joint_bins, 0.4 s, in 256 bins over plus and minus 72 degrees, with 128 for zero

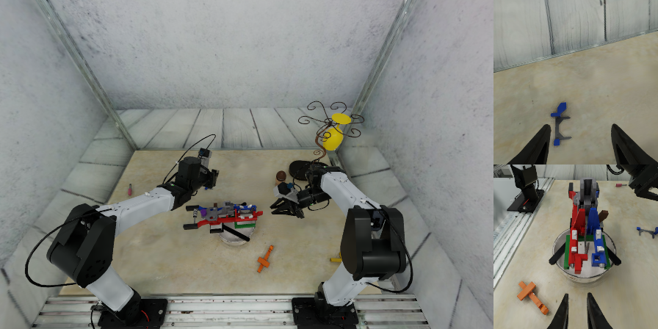R joints 0 99 72 -74 -61 -101, 276 -156 174, -9 87 -48, 100 9 -3, 18. L joints -27 101 64 6 -7 -5, 463 92 163, 82 -28 -50, -31 -95 2, 56. Camera -55 -55 792, 66 -1 -75, -1 -100 0

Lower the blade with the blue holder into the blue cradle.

128 128 128 128 128 128 46 136 141 131 120 130 129 148
